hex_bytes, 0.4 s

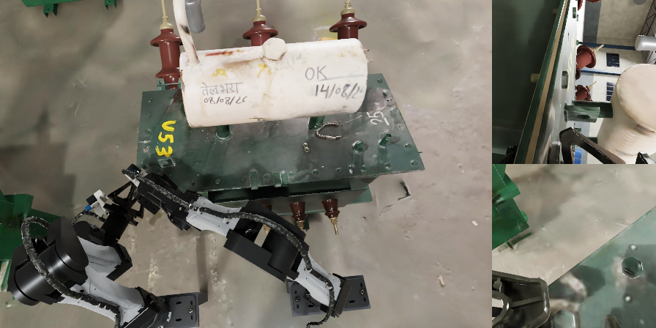R -310 787 256, -71 55 44, 56 5 83, 45. L -330 779 243, 34 12 93, -2 -99 14, 77. Camera 803, -1 92 38, 100 1 0

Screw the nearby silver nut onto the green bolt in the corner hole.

8047FE7FEB0380265F8048008008008008008002EC
